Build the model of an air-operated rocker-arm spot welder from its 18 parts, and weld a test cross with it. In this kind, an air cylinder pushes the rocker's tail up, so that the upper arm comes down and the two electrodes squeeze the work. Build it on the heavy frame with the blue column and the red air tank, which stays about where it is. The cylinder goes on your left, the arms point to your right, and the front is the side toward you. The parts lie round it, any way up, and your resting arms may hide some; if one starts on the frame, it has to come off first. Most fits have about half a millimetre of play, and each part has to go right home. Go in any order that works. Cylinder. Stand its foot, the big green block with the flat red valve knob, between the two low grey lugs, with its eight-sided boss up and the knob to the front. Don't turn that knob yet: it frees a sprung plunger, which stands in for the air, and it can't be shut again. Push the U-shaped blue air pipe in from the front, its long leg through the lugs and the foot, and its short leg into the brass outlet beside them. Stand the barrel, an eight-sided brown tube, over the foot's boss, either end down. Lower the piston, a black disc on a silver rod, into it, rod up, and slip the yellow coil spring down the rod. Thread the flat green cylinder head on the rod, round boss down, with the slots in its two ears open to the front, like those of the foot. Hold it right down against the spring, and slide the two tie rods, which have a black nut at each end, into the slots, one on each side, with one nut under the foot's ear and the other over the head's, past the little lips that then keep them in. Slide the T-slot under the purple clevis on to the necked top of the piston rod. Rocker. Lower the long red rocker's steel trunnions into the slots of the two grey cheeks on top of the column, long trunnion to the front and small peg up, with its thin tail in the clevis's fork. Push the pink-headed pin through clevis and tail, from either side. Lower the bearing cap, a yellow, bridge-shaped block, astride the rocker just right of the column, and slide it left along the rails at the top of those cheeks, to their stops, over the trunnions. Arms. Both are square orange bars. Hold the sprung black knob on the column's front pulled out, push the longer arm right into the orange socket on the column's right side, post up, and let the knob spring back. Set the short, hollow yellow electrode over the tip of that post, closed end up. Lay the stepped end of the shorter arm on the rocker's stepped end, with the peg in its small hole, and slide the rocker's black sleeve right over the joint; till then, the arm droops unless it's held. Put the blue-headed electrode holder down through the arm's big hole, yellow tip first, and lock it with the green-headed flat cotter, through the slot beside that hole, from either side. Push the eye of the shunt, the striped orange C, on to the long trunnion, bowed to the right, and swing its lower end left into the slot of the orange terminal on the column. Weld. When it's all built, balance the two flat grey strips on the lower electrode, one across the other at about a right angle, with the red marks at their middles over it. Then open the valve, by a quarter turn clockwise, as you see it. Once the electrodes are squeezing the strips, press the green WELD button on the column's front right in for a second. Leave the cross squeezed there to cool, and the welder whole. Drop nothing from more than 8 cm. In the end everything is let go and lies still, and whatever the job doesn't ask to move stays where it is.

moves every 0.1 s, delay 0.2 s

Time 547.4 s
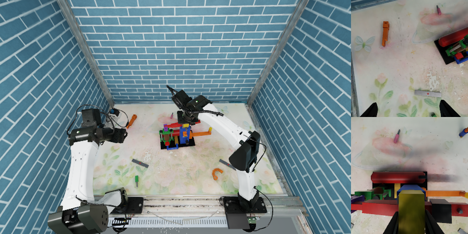C550 R512655378493588547599502511030 L427650353515579559597500476074

R499500500500500500526
R499500500500500500526
R499500500500500500522
R505501500
R509501501501502496500
R509501501501502496500
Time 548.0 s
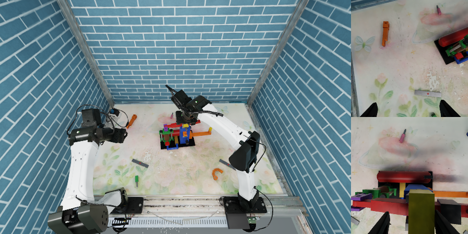C550 R509655377488588546599506514054 L427650353515579559597500476074

R509499500500502496500
R509497499500502497500
R508495498500502497500
R508494497500501497500
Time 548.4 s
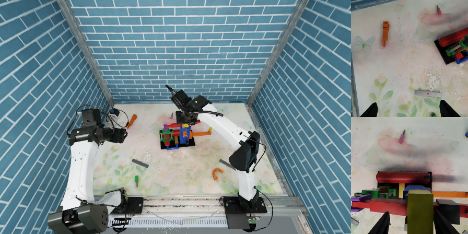C550 R510654378489588546599505513054 L427650353515579559597500476074

R508487493500501497500
R508482490499501497500
R508478487499501497500
R508479485498501497500
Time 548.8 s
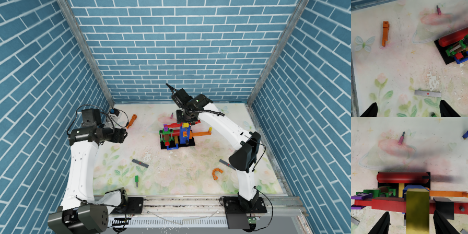C550 R510651377489587547599505513054 L427650353515579559597500476074

R509491487497501495500
R509500491496501495500
R509507493496501494500
R508508495497501495500
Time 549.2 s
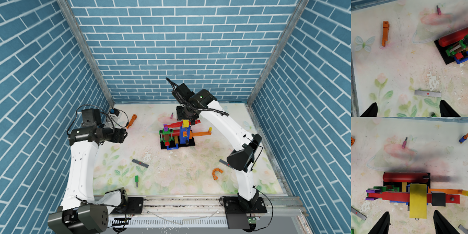C550 R510643375488587549599506513054 L427650353515579559597500476074

R506505497498501496500
R506503497499501497500
R505503497
R503502499
